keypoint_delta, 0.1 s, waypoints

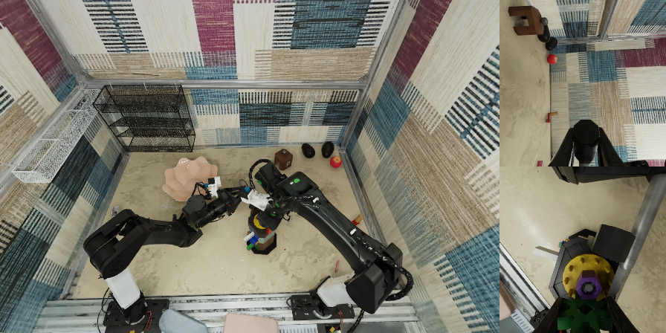R 46 690 352, -24 96 14, 53 1 84, 42. L -32 700 469, 81 -4 59, 0 -100 -7, 20. Camera 893, -1 77 64, 100 1 0

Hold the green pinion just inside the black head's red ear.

R501500501513503511502501493 L498494498502503495504477494
